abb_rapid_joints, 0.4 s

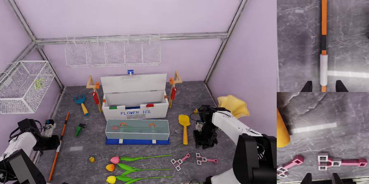R joints -5 89 56 -70 -1 4, 202 -322 63, -21 4 -98, -17 -99 0, 31. L joints 35 85 50 -39 9 30, 261 450 59, 31 2 -95, 5 -100 -1, 35. Camera -62 11 809, 67 -3 -74, -5 -100 -1
T_ROB_R: MoveAbsJ [-5.0,89.0,56.4,-69.7,-0.8,4.2], vmax, fine, tool0;
T_ROB_R: g_MoveTo 31.1;
T_ROB_L: MoveAbsJ [35.1,85.1,49.9,-38.9,9.3,30.3], vmax, fine, tool0;
T_ROB_L: g_MoveTo 35.0;

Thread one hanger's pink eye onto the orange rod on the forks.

T_ROB_R: g_MoveTo 32.0;
T_ROB_L: MoveAbsJ [35.5,84.3,49.6,-37.6,10.3,30.9], vmax, fine, tool0;
T_ROB_L: g_MoveTo 34.9;
